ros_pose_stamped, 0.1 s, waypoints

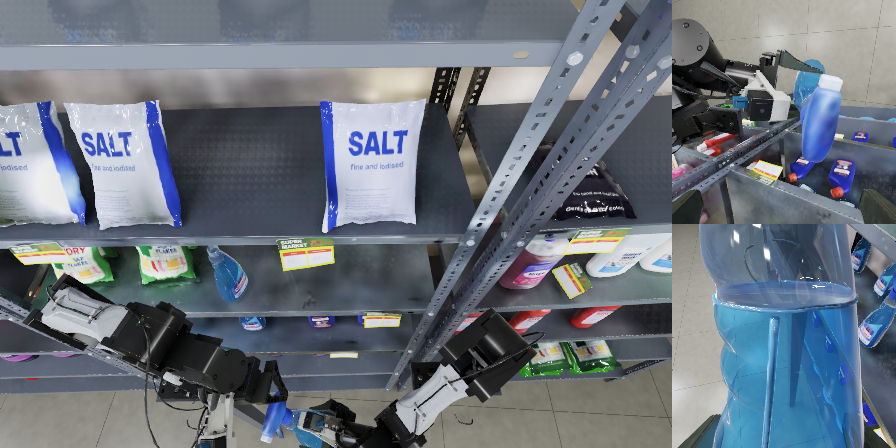R -107 41 427, 23 83 -50, 96 -27 -2, 72. L -75 112 639, -18 -50 -85, 4 86 -51, 92. Camera -192 -24 1358, 55 0 -83, -2 -100 -1
right_pose: {position: {x: -0.1066, y: 0.0407, z: 0.4274}, orientation: {x: -0.694, y: -0.519, z: -0.394, w: 0.306}}
right_gripper: {position: 0.0725}
left_pose: {position: {x: -0.0750, y: 0.1124, z: 0.6391}, orientation: {x: -0.045, y: -0.960, z: 0.264, w: 0.082}}
left_gripper: {position: 0.0922}

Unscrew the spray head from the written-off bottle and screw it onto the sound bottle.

right_pose: {position: {x: -0.1057, y: 0.0424, z: 0.4332}, orientation: {x: -0.695, y: -0.510, z: -0.400, w: 0.310}}
right_gripper: {position: 0.0320}
left_pose: {position: {x: -0.0762, y: 0.1193, z: 0.6088}, orientation: {x: -0.054, y: -0.973, z: 0.212, w: 0.070}}
